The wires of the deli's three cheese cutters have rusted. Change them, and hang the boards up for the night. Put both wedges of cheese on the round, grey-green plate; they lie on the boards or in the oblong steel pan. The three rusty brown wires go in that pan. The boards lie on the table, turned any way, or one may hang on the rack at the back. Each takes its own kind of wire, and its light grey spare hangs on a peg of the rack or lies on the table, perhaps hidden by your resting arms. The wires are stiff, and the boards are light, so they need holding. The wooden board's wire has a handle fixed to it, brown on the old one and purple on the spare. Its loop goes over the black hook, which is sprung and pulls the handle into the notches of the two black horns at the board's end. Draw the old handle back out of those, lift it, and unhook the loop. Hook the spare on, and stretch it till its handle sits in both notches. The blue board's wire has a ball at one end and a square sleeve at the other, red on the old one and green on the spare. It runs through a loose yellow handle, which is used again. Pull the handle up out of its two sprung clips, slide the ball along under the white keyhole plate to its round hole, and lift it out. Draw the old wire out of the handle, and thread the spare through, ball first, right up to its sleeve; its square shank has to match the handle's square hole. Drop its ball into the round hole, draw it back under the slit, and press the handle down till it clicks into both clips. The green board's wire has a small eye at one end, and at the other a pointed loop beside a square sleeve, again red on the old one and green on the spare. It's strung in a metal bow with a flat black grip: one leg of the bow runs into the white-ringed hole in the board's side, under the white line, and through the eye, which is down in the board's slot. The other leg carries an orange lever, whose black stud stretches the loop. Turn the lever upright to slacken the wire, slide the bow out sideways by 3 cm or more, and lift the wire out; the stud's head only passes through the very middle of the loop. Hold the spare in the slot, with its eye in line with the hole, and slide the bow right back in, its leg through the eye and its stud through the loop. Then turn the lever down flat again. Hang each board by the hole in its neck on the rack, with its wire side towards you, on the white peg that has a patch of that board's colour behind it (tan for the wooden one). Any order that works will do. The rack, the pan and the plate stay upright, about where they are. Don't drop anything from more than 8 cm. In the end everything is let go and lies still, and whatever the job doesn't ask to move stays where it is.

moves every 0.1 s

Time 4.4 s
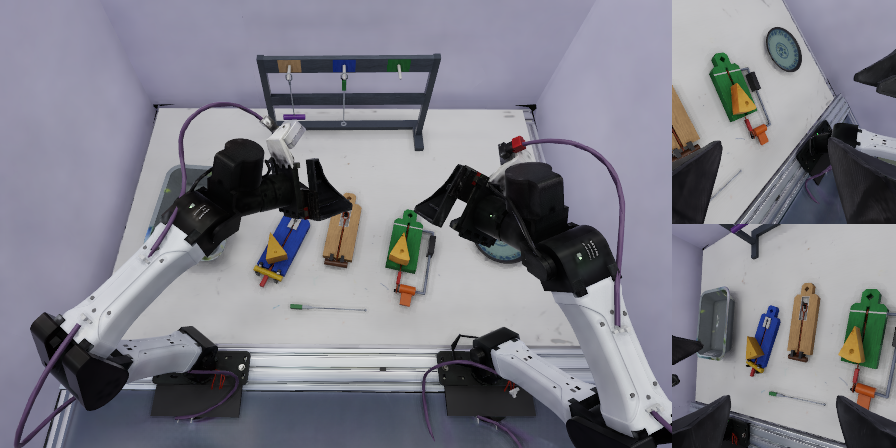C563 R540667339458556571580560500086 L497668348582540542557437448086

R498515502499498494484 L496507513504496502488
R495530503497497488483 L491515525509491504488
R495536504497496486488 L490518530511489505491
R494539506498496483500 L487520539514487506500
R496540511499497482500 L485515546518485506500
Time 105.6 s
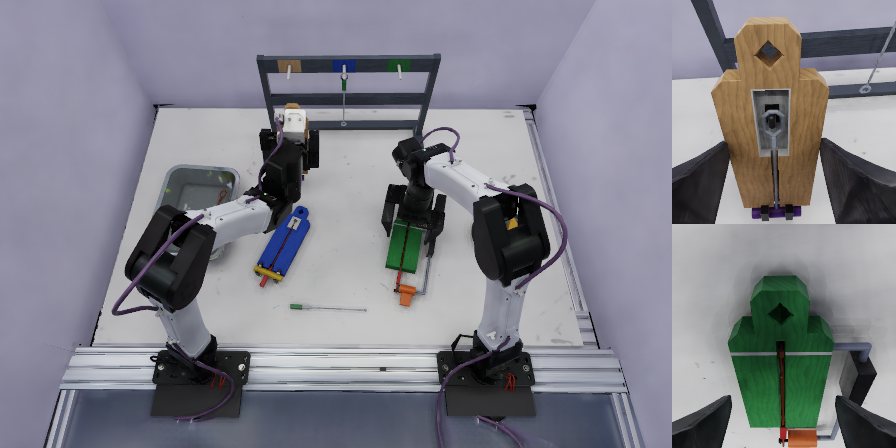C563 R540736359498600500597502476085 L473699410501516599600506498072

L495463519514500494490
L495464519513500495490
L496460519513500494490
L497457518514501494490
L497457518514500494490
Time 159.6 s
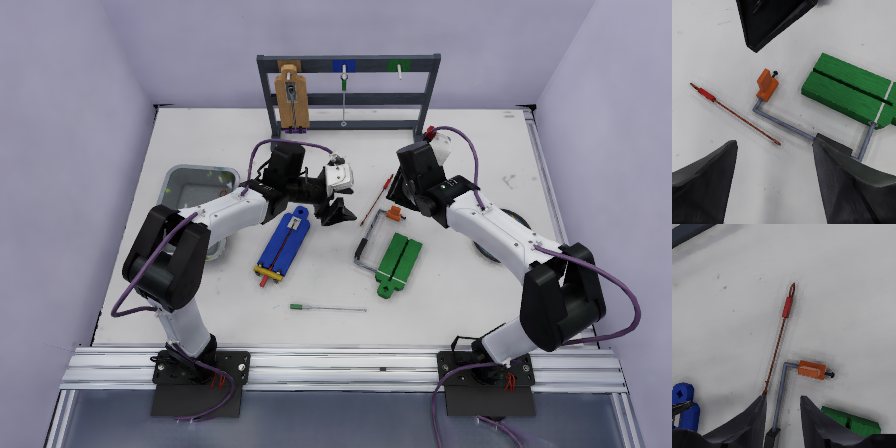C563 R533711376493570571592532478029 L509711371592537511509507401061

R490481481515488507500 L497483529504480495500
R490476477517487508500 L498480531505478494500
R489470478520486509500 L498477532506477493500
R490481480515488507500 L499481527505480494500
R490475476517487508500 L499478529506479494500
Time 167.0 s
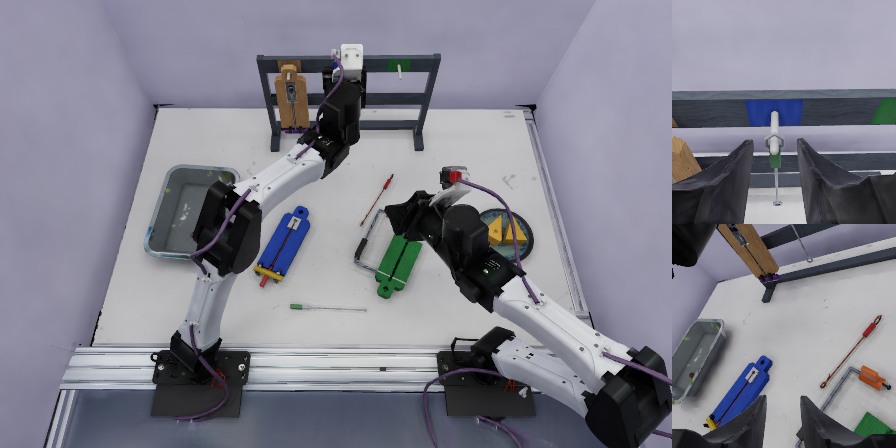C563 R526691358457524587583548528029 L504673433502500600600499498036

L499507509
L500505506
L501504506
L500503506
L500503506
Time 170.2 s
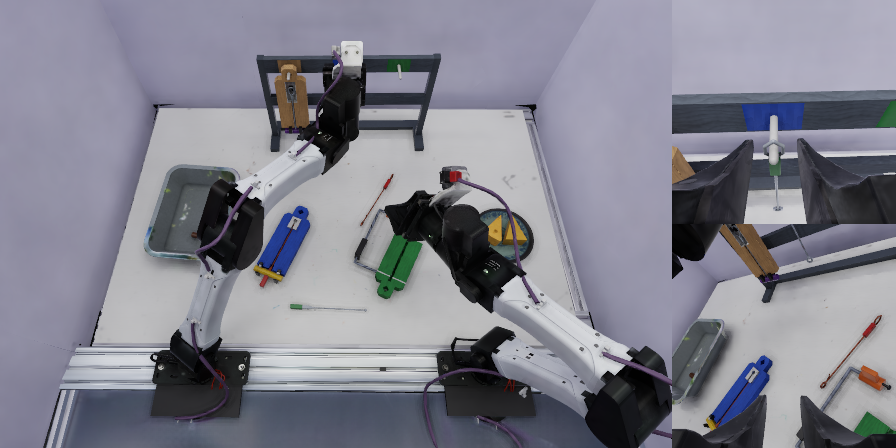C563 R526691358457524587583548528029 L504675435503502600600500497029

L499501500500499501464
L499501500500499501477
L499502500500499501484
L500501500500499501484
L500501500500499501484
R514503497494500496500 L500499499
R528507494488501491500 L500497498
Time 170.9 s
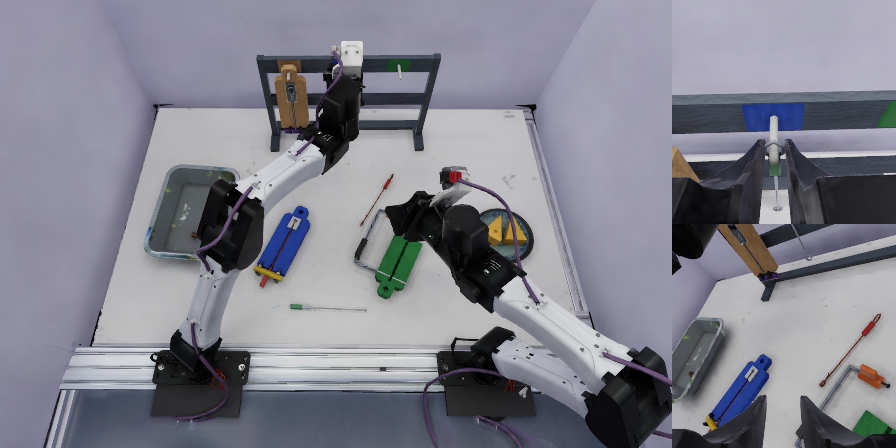C563 R528692357457527586584548527029 L504675435503502600600500497016

R540509491483501487500 L500496492
R545509489481501484500 L500496487
R544516484478498483500 L500495481
R544523480475497481500 L498495477
R544525478474496481500 L497495472498499502490
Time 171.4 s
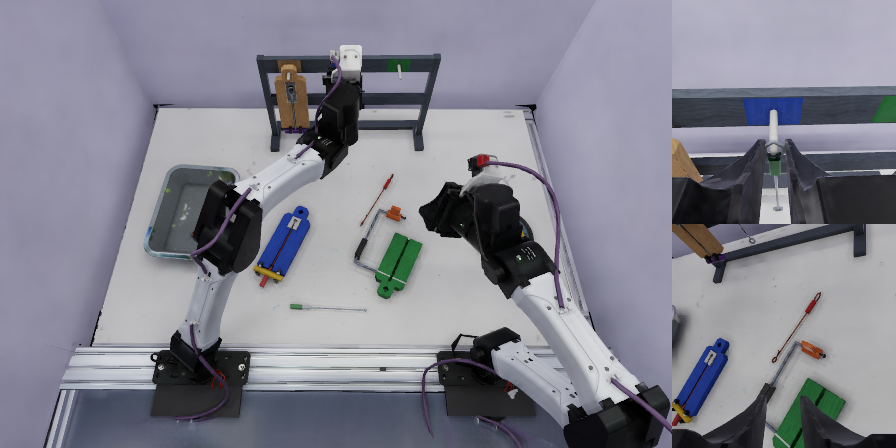C563 R544692356467546583591540513029 L504674433503500600600499497016

R543524477473496482500 L497494469498499502490
R540523477474495483500 L499494460497501501490
R539521477475496484500 L503483453498504499490
R529517479480495487500 L505470456500504497490
R531515479480495487500 L510465459499510493490
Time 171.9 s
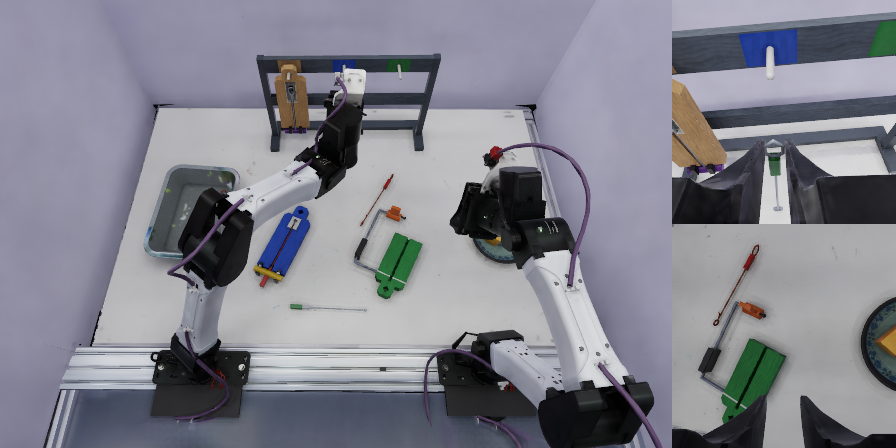C563 R561698350480573566597524502029 L504680420505509599600505494016

R535513480480496487500 L513471463495514492490
R542512481478497486500 L515486462490519493490
R544513480477498485500 L520494461487522493490
R545513478475497484500 L525498459486525493490
R546513477475498483500 L527499457485526493490
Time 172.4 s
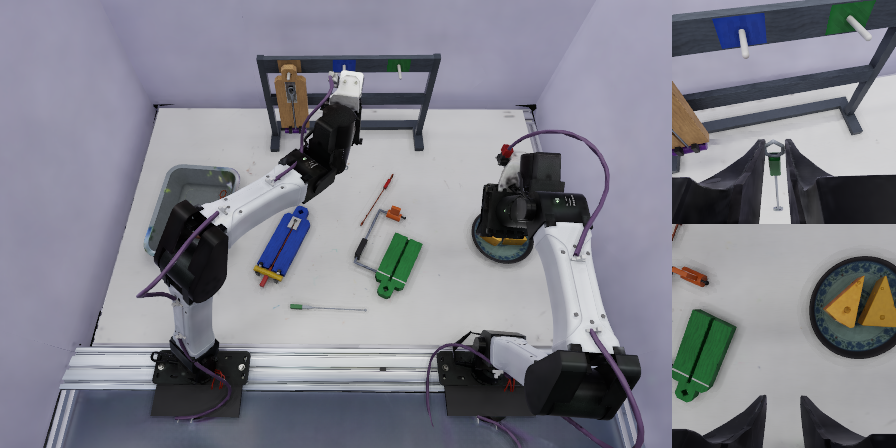C563 R576701346492588547599510498029 L506679409524521595597499476016

R535509480481498487500 L527499456484526493490
R521506483487498491500 L527498455484526493490
R510502486492497495500 L526497454484526493490
R505500490494498497500 L525497454484526493490
R504499493496499498500 L524496454484526493490
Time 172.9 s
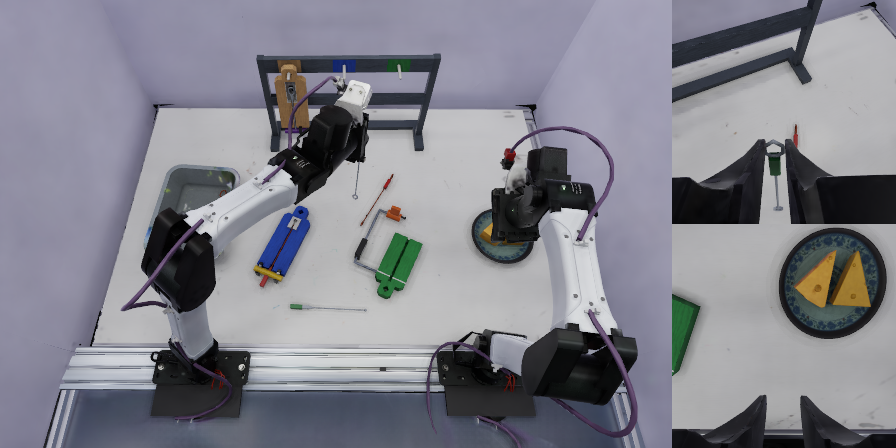C563 R582703343499593537600502499029 L514684397548538579587489452016

R504499494496499499500 L524494453484526492490
R503500495497500499500 L524492453485526492490
R502501496 L523488454485526491490
R501502497 L517481465490519492490
L515477468491518491490
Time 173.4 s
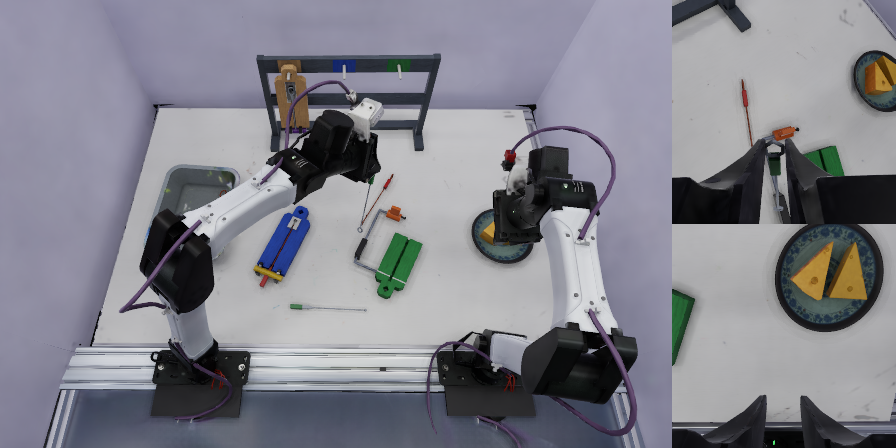C563 R583703341500594534600501499029 L520691383566552554572475435016

L514474473493516491490
L514475474493516491490
L511476480495512492490
L509478482496511493490
L508481484496509494490
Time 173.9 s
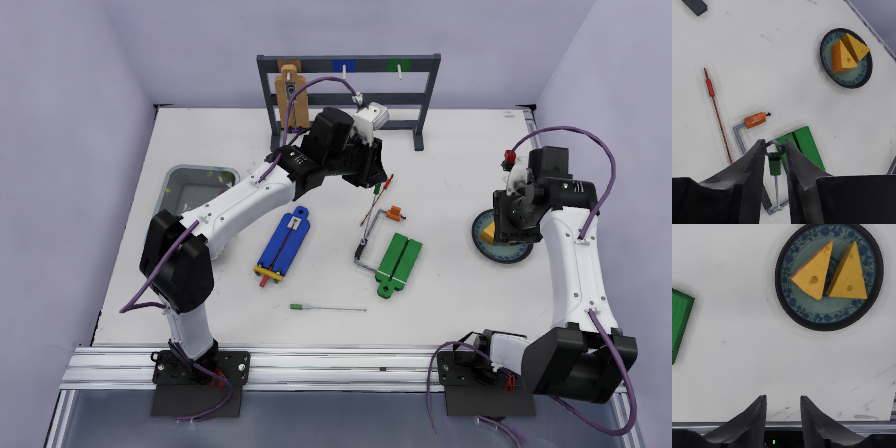C563 R583703341500594534600501499029 L523690376575553540562466429016

L508482485496509494490
L509482487497509494490
L509483487497509494490
L509485488496508495490
L508487489496508495490
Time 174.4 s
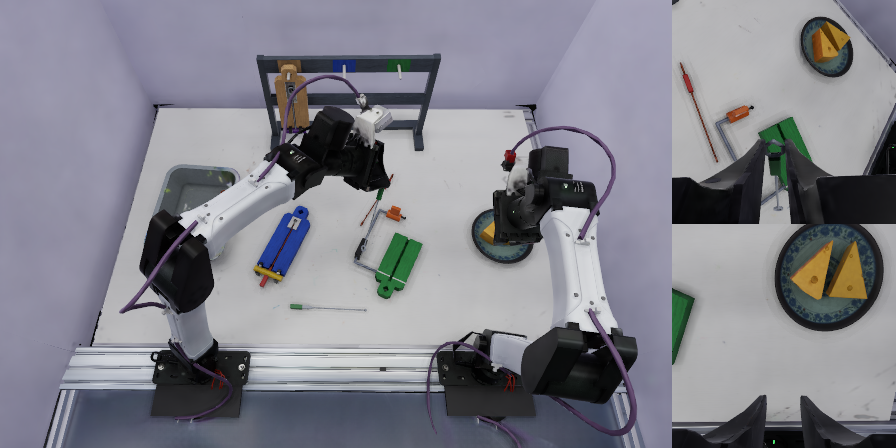C563 R583703341500594534600501499029 L525689372578553532556462426016

L507487492497506496490
L506489494498505496490
L505490496499503497490
L505489498500503497490
L505489498500503497490
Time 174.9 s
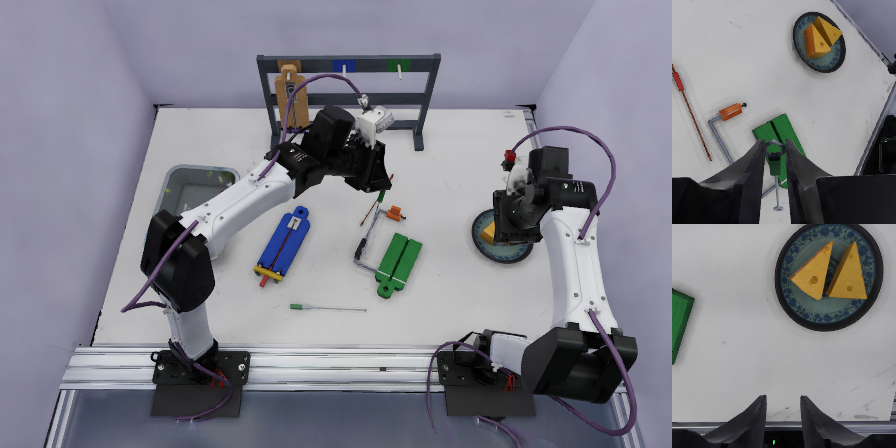C563 R583703341500594534600501499029 L525689370580554528553460426016

L505489498500503497490
L504490498500502497490
L502493499
L501497499
L501498500
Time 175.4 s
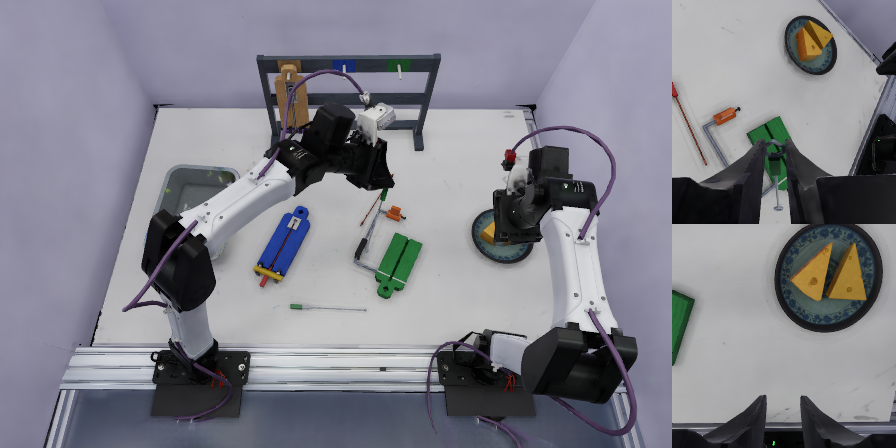C563 R583703341500594534600501499029 L526686370582551526550459424016

hold
hold
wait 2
R485497502506499505494
R471493504512498510494
R457489506518498514500
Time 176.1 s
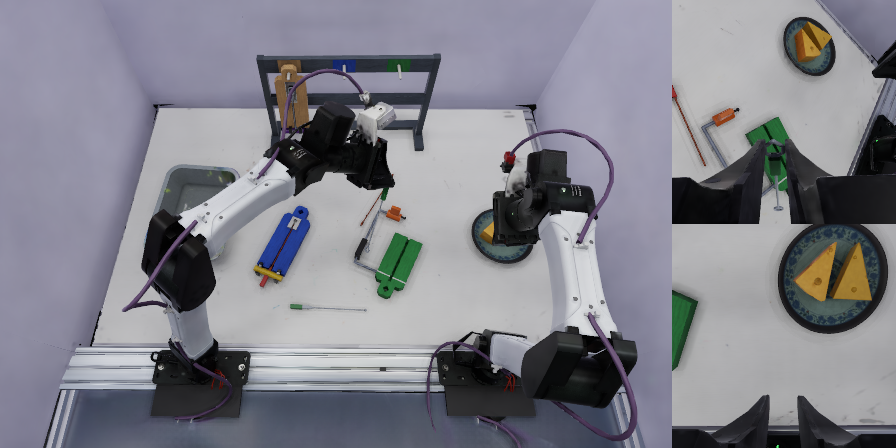C563 R581704341498593538600503499024 L526686370582551526550458424016

R447483509523497518500
R444481512525498520500
R444482514524498521500
R444481515524498521500
R444480516524498522500
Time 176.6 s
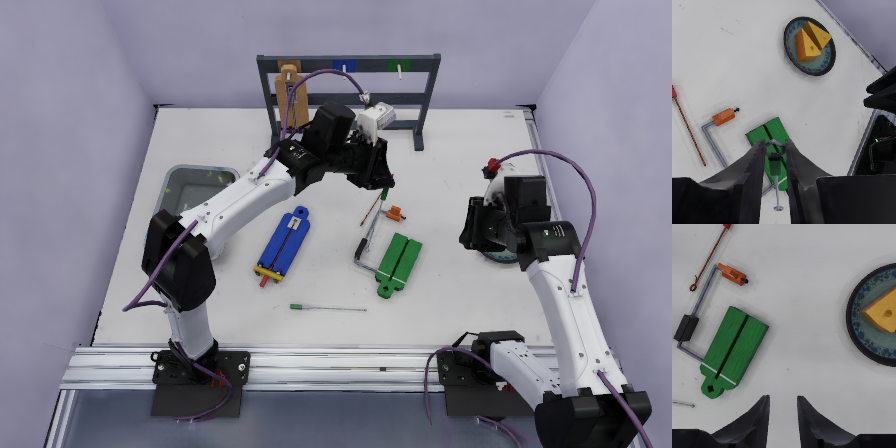C563 R562701343480577560598520506024 L527686370582551526550458424016

R445477516525499522500
R446475517526500522500
R447473518527501522500
R449471520527502522500
R453469520526503522500
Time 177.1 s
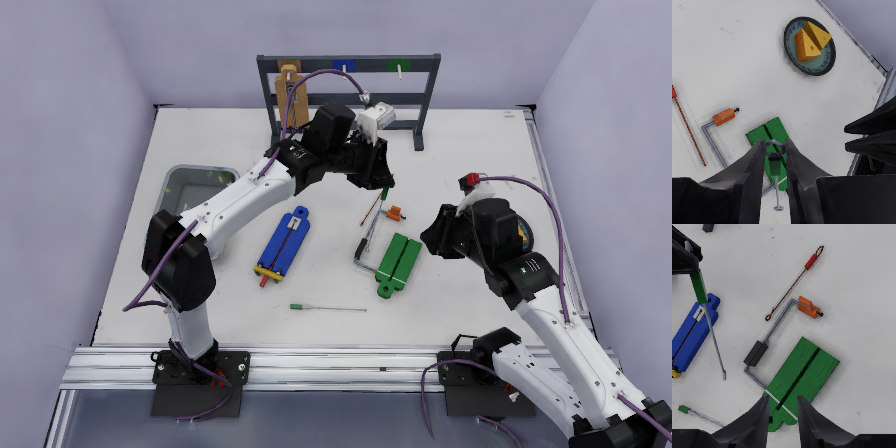C563 R542699346462554575591537520024 L527686370582551526550458424016

R459467520525504520500
R467467519523504518500
R475470521519504515500
R482473522515504512500
R485478521511504509500
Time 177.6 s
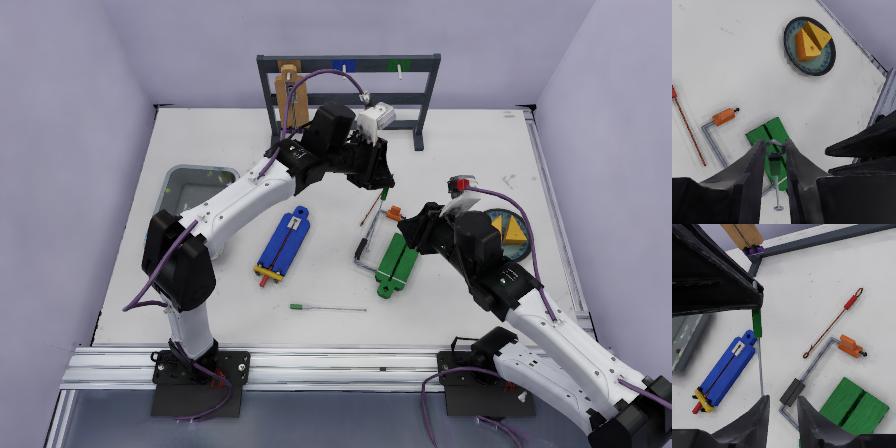C563 R532695352457534584585545526024 L527686370582551526550458424016

R486482517509502507500
R487486513507501506500
R489485511507501506500
R489487510507500505500
R488489509506500505500
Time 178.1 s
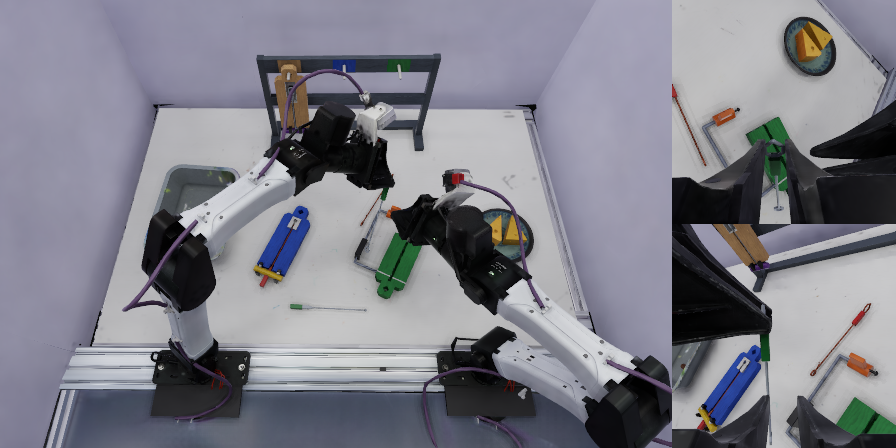C563 R529694356457529586584547526024 L526686370582551526551458425016

R489490507505500504500
R491489505505500504500
R494488503505500504500
R495488502504500504500
R495490502504500503500
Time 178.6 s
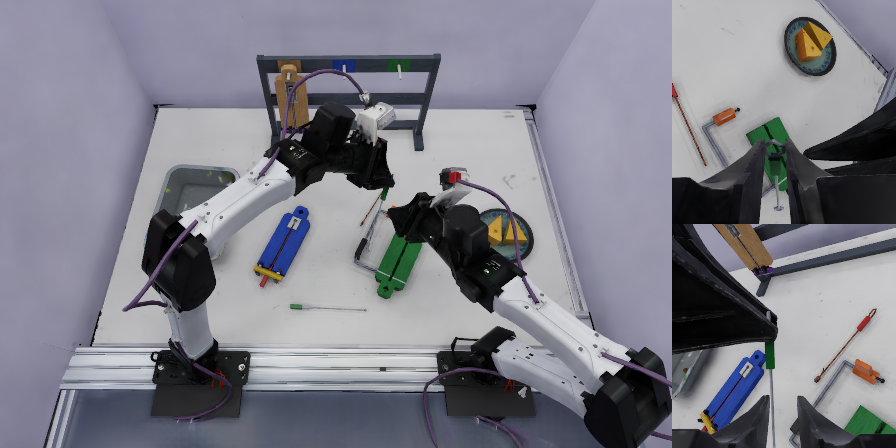C563 R527694358457527586584547527024 L526686370582551526551458425016

R496491501503500503500
R496492501503500502500
R498495501
R499497501
hold
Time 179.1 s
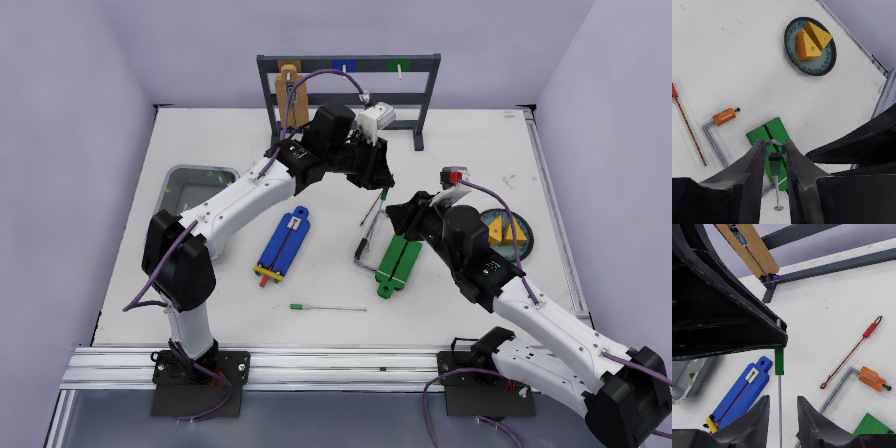C563 R526691358456524587583548529024 L526686370582551526551458425016

hold
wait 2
R497499502499501499500
R494498504499502499500
R492499508
R492495513
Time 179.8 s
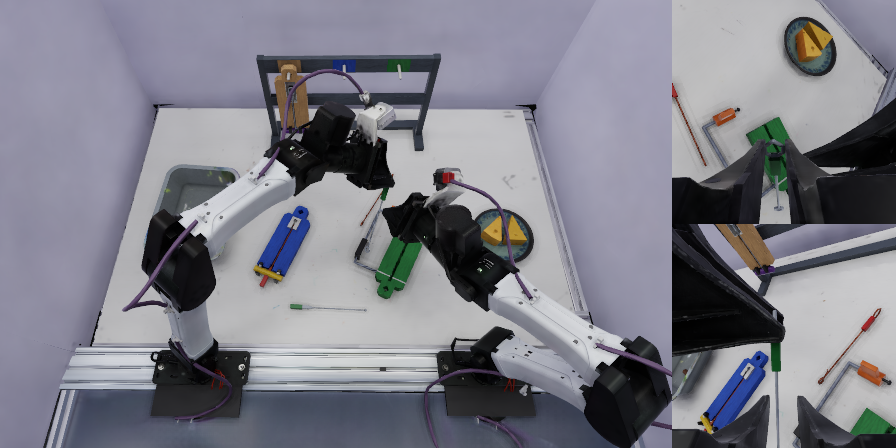C563 R525695359458528586584547526024 L526686370582551526551458425016

R495488512503502501500
R494484513504502502500
R495483513504501503500
R494483514504501503500
R495485511504500503500
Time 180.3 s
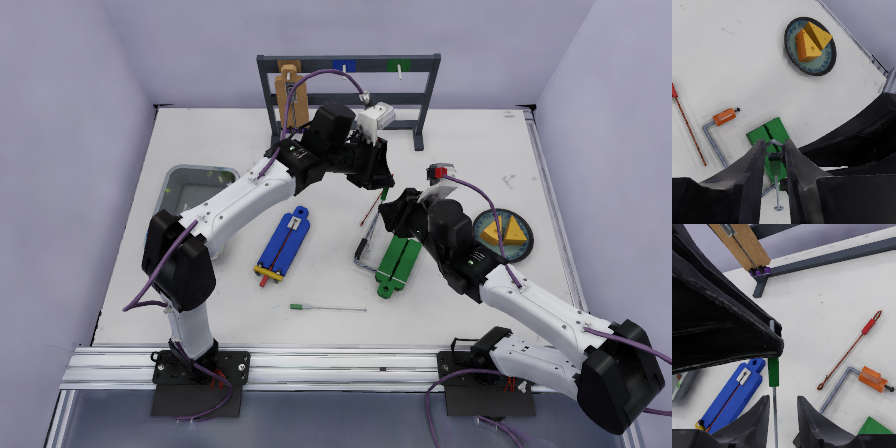C563 R523697362459529586585546525024 L526686370582551526551458425016

R495485510504500503500
R495484511504500503500
R494486512503500502500
R495486512503500502500
R496485510503500503500
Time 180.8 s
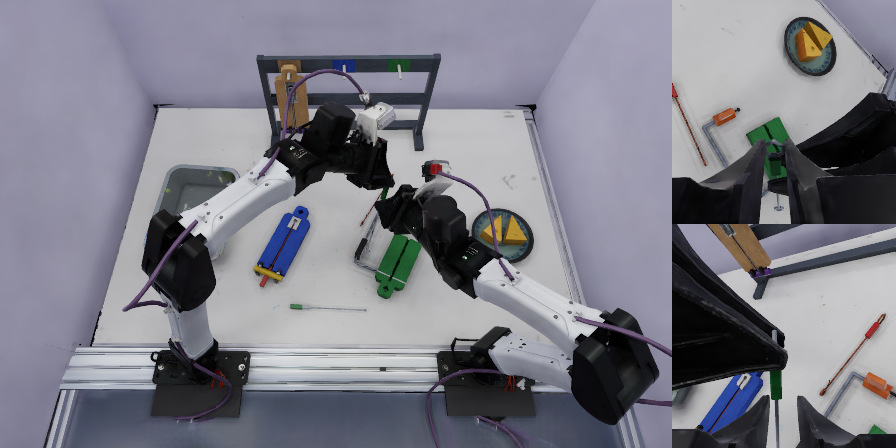C563 R521697364459529586585546525024 L526686370582551526551458425016

R498484508504500503500
R499483507504500503500
R499484506503500502500
R500485506503500502500
R500486505503500502500
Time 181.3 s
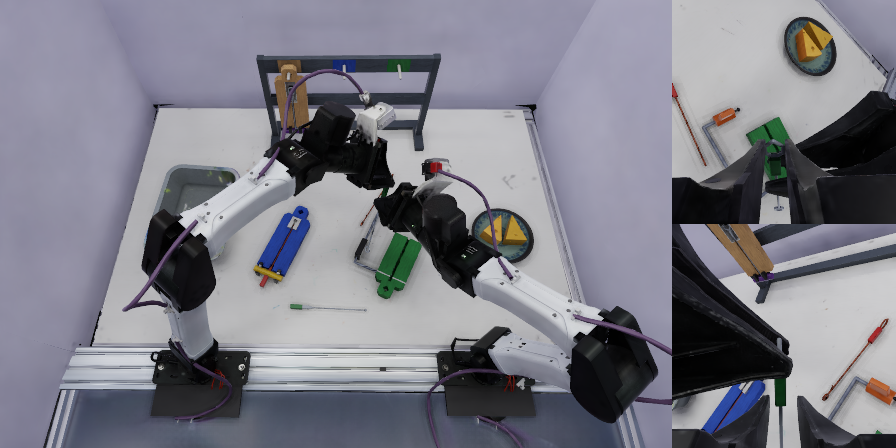C563 R521695365459527587585547526024 L526686370582551526551458425016

R500488504
R500493502
R500496501
hold
hold
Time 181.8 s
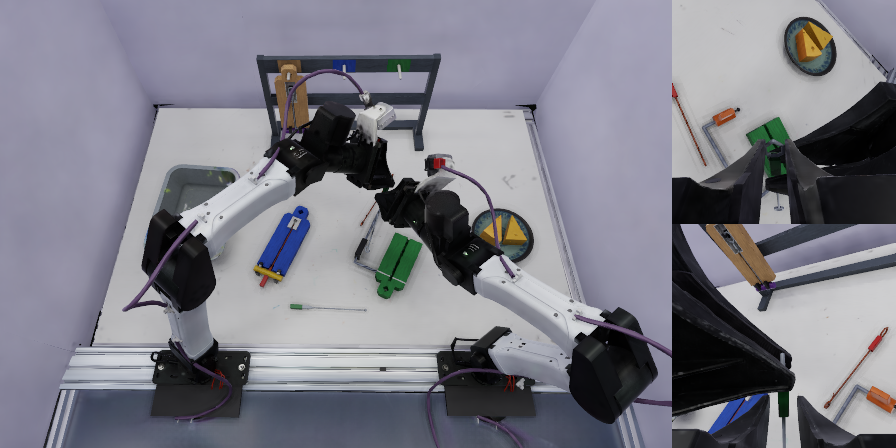C563 R522693366459525588584547526024 L526686370582551526551458425016

hold
hold
hold
hold
R500500500500500500476
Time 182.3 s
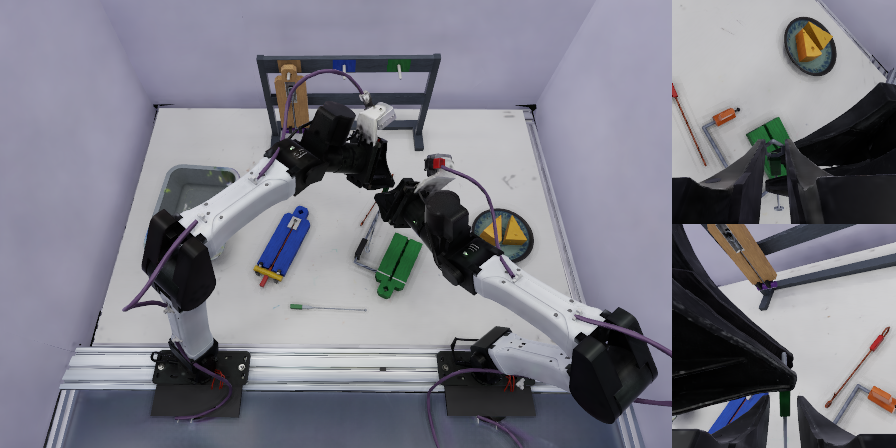C563 R521693366459525588584548526024 L526686370582551526551458425016

R500500500500500500476
R500500500500500500485
R499499499500500500493
R499499499500499500493
R499499499500500500493
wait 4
L500500500500500500518
L500500500500500500518
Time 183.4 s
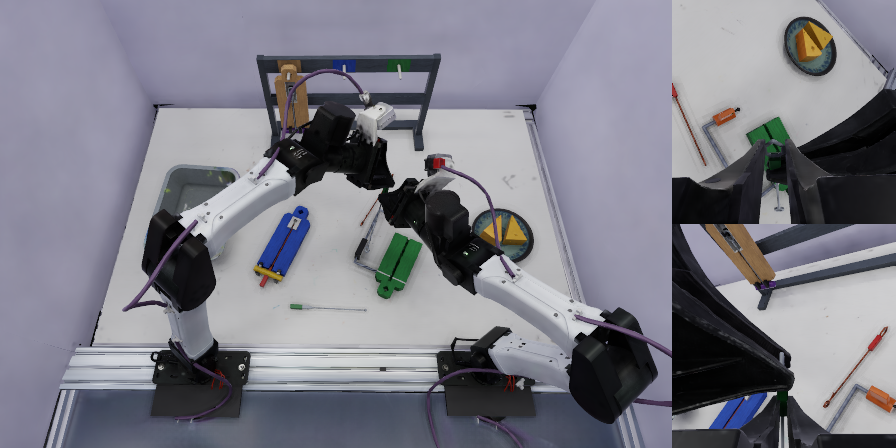C563 R522693366459525588584547526007 L526686370582551526551458425024

L500500500500500500517
hold
R500503499
R500503499
R500503499
R500503499 L488493495
R500503499 L476486491
R500503499 L466487486502504499500
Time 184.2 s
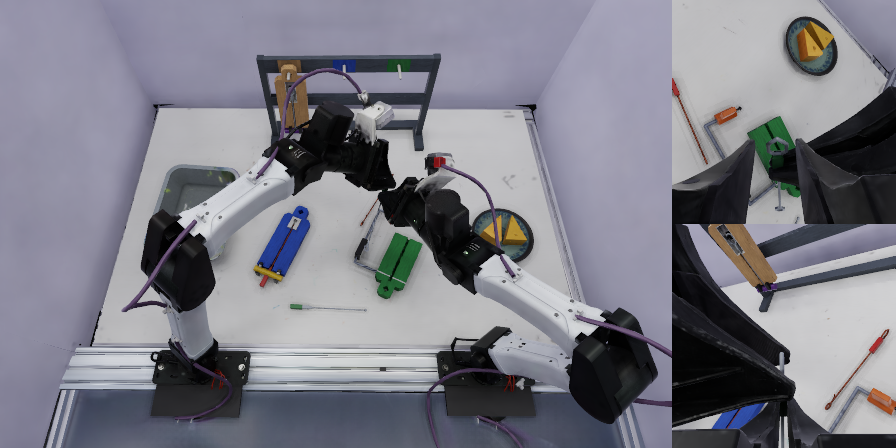C563 R521692367459524588584547526007 L524686370581552527552458425033

R500503499 L460488481504509499500
R500503499 L468501479507517498500
R501503499 L480514479510524498500
R505509500493502498493 L488528480511528498500
R510516501486504495493 L492532481512530498500
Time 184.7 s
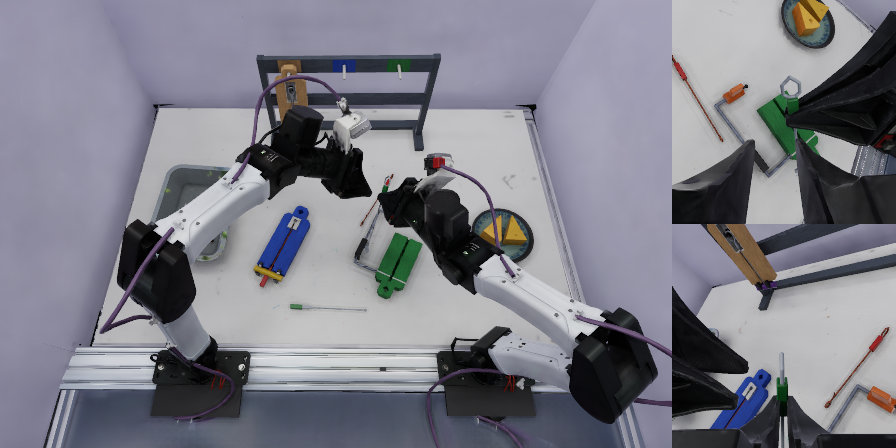C563 R521694366459527587585547525007 L514689366585550517539463416033

R514522501480506493493 L493529483514531496500
R516523503477507493493 L494529485515532495500
R519529503475509492493 L494534485514532495500
R520535501472509491493 L493538484513532496500
R520535499472509491493 L492539482512532496500
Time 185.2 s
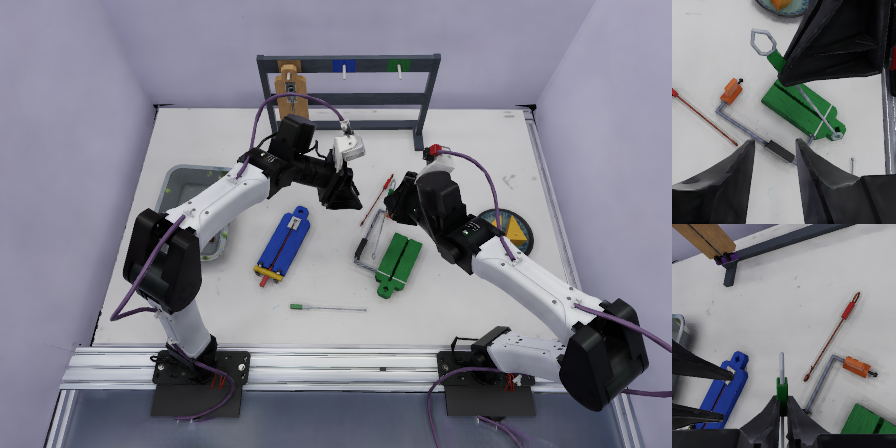C563 R525699367467547582589545510007 L512697365589545500512476404033

R520533498472509491493 L491539479511532496500
R521532497472508492493 L489538477510532497500
R520531495472508492493 L489536477509531496500
R520531494472508492493 L489532478509531495500
R520531493472508492493 L489529478509531494500
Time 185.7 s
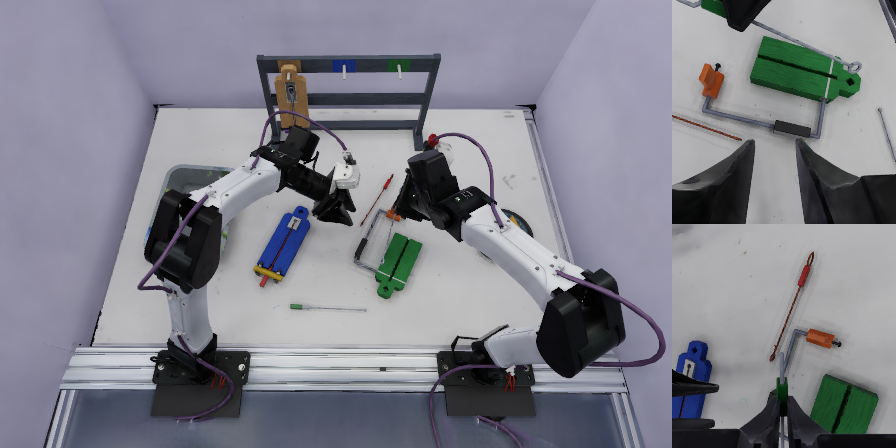C563 R532709367481574564593535486007 L508714362585547475476493403033

R519530493473508492493 L497532475506525495500
R520528492473508492493 L505535473502519495500
R516522491478507494493 L508528473499512495500
R517522491478507494493 L507518476496508496500
R518522491477507494493 L505508479495506496500
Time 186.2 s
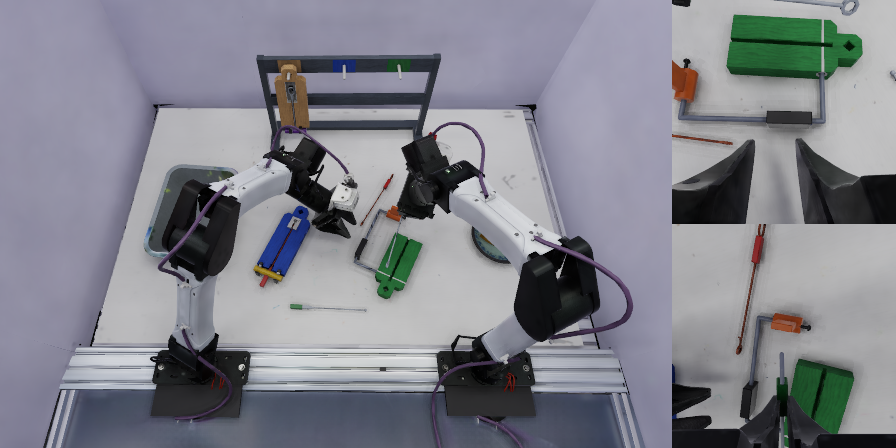C563 R536716367492589545593523472007 L508724360581548466460501408033

R520525493474508493493 L504502483495505496500
R521527492472509492493 L502501484494504496500
R519532489474508492493 L502501483494504497500
R517532486477507494493 L502501483493504497500
R515531486481506495493 L501502484493503498500
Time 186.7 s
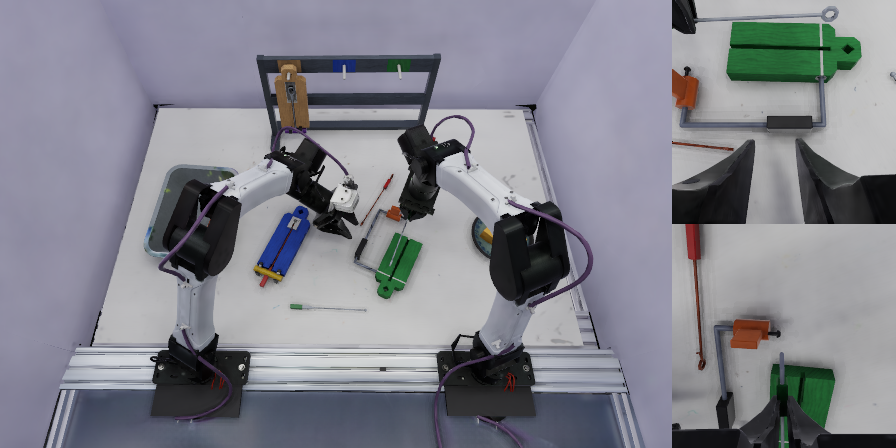C563 R541726367501598522592508461007 L509724359581546464458502409033

R512526488487505497493 L500503486494502499500
R508520492491504498493 L499502489495501500500
R506516493494503499493 L499500495
R506517493495503499493 L499499499
R506520493494502499493 L499499501
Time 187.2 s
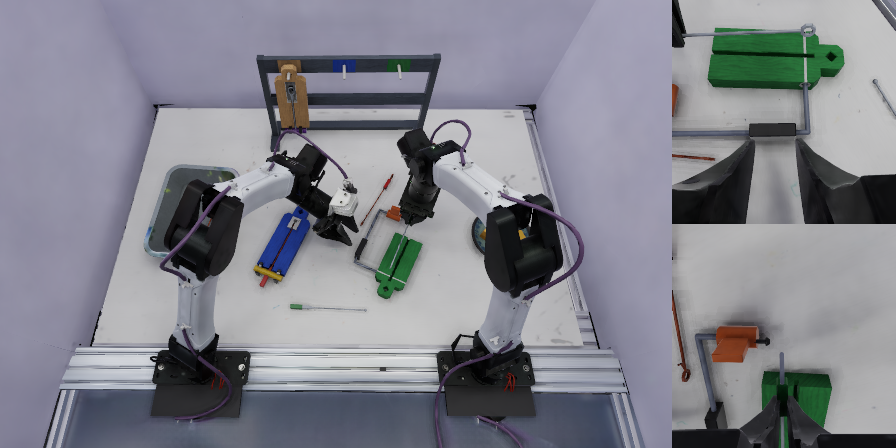C563 R542730367503598518591505460007 L509725355581544460457497410033

R507522491493502499493 L500499502
R507523490493502499493 L500499502
R507522490493502499493 L500499502
R508518489494502499493 L500499502
R507515490494502499493 L500499502
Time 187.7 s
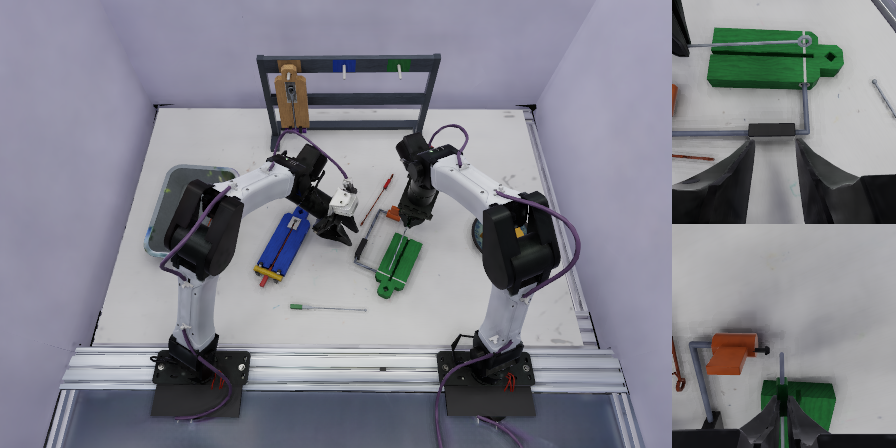C563 R542733367502598518591505460007 L509725355581544460457497410033

R508513490494502499493 L500499502
R508512490494502499493 L500499502
R508512490494502498493 L500499502
R508512489493502498493 L500499502
R507510490494502498493 L500499502
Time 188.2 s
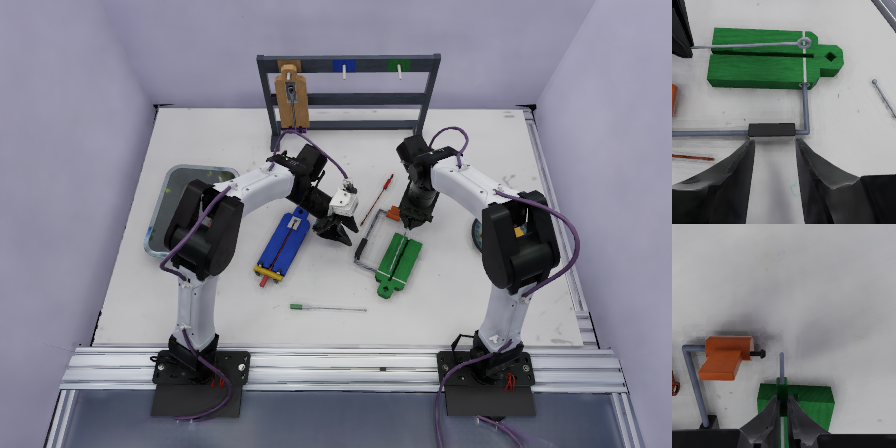C563 R542735366503599517591504459007 L509725355581544460457497410033

R505507491495502499493 L500499502
R503503493496501499493 L500499502
R501500496 L500499502
R501500498 L500499502
L500499502
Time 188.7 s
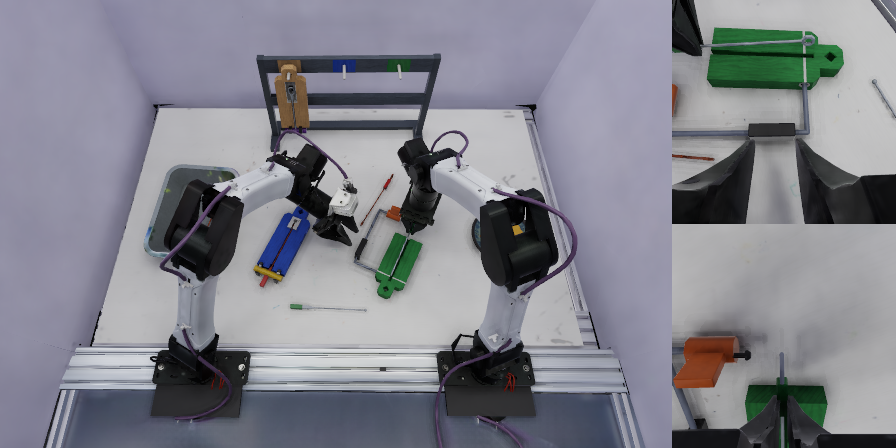C563 R543737364504599512591502458007 L509725355581544460457497410033

R499498501 L500499502
R499498502
R499498502
R499498503
R499498503
R499498503
R499498503
R499498503
R499498502
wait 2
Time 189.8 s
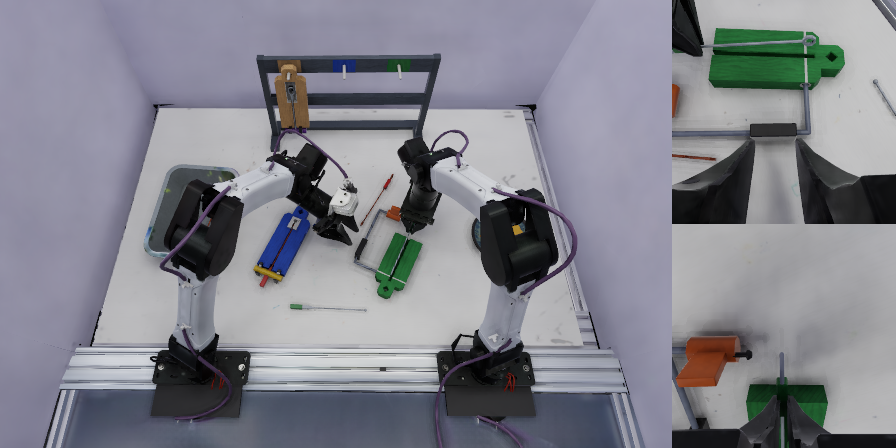C563 R543736364504599512591502458007 L509724355581544460457498410033

hold
L500500500500500500538
L500500500500500500538
L500500500500500500527
hold
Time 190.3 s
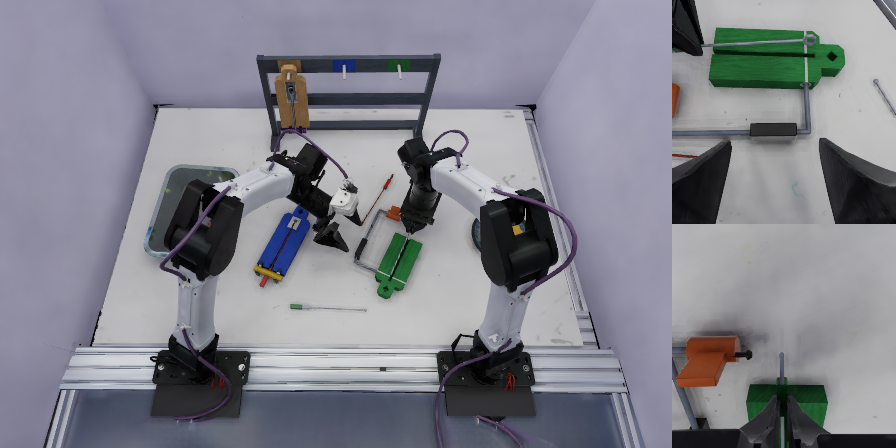C563 R543736364504599512591502458007 L509724355581544460457498410071

hold
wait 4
L505508498501500501500
L510514497
L512519496501501502500
L510521492499501503500
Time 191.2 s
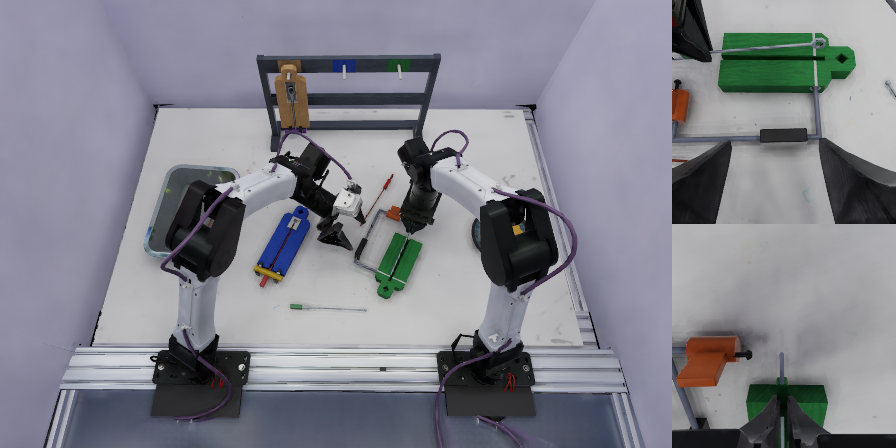C563 R543736364504599512591502458007 L512725356581545462456503410071

L507524491497500504500
L504526491495499504500
L502527491495499504500
L502526491495500503500
L502525490495500503500
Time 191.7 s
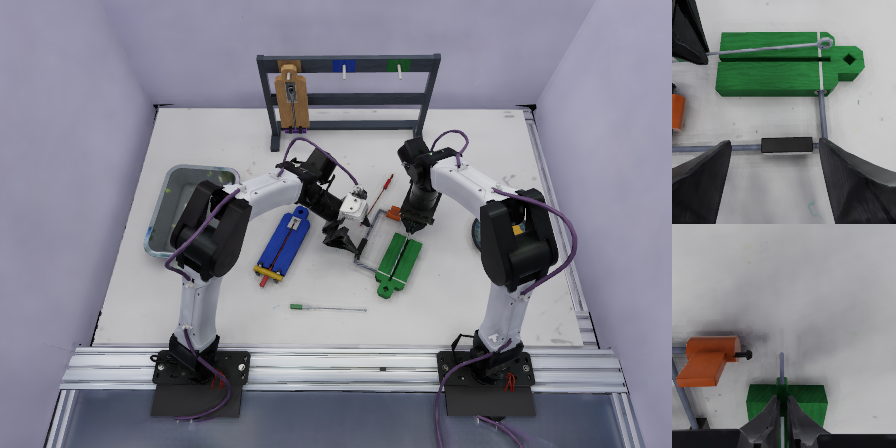C563 R543736364504599512591502458007 L515728356581545462456503410071

L503524490495500503500
L502523489495500503500
L501521490495500503500
L498519491495500503500
L497517491495500503500
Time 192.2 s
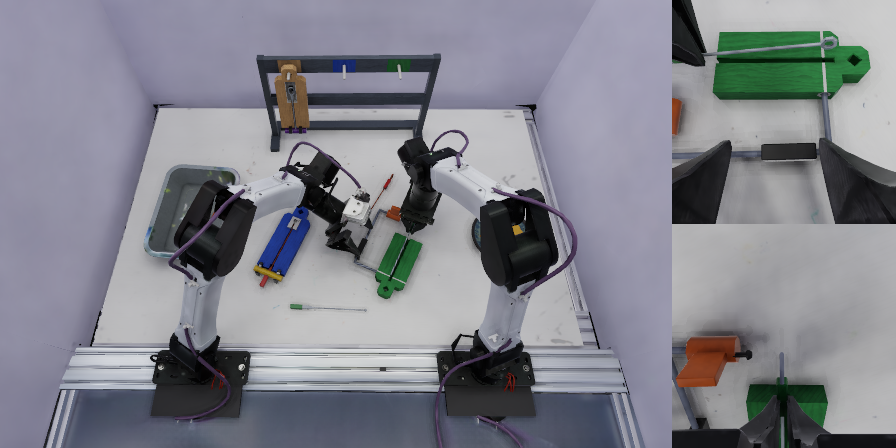C563 R543736364504599512591502458007 L516730355581545462456504410071

L497517491495500503500
L497516491495500503500
L497516491495500503500
L497515491495500503500
L498510494497500502500
